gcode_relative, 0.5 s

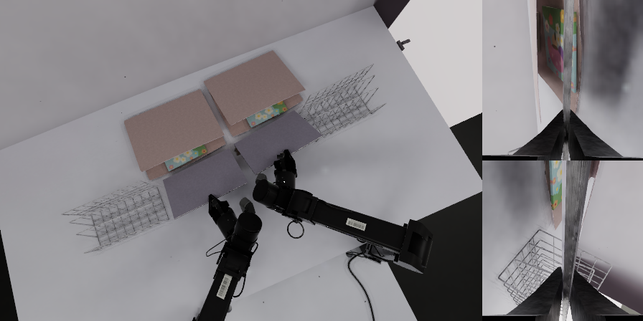R 388 -141 123, 78 -47 -41, 49 7 87, 6. L 352 127 115, 87 19 -45, -45 -3 -89, 6. Camera 253 68 922, 21 -8 -97, -39 -92 0

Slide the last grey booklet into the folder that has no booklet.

T1 G91 G1 X0.2 Y1.1 Z-8.6 A-0.1 B-0.3 C-0.6 S0.0
T2 G91 G1 X0.0 Y0.0 Z0.0 A0.0 B0.0 C0.0 S0.0
